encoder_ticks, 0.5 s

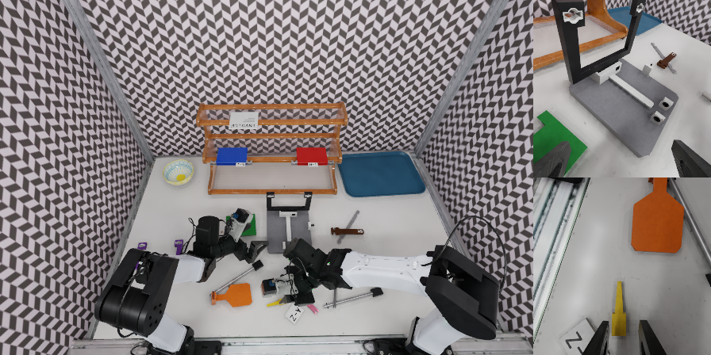R joints 58 95 50 -18 -22 -40, 138 38 45, -10 56 -82, 97 22 3, 28. L joints -15 90 25 36 37 7, 318 112 74, 50 -77 -40, -77 -61 21, 93. Camera -104 64 875, 64 1 -77, -1 -100 -2
2711,3128,2620,1839,1796,1593,28,1875,3076,2330,2453,2474,2132,93

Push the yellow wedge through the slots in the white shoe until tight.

2705,3166,2585,1889,1794,1598,27,1875,3077,2330,2453,2474,2132,93
